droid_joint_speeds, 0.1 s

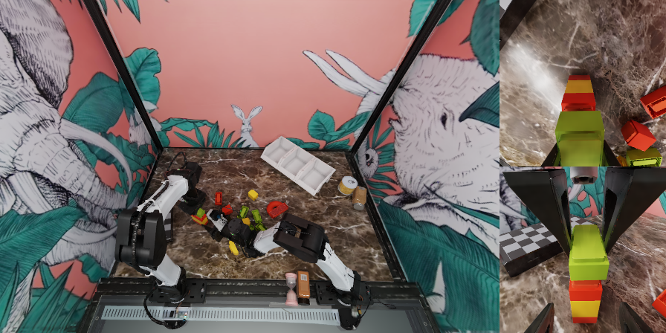R joints 66 133 65 57 6 0, 254 224 73, 49 85 -20, 87 -50 0, 56. L joints -6 92 68 -64 0 -67, 283 272 106, 2 0 -100, 87 -48 2, 31. Camera -113 53 894, 63 0 -77, 1 -100 1

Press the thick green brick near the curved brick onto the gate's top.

[0.01, 0.18, 0.21, -0.03, 0.01, 0.00, 0.40, 0.00, 0.00, 0.00, 0.00, 0.00, 0.00, 1.00]
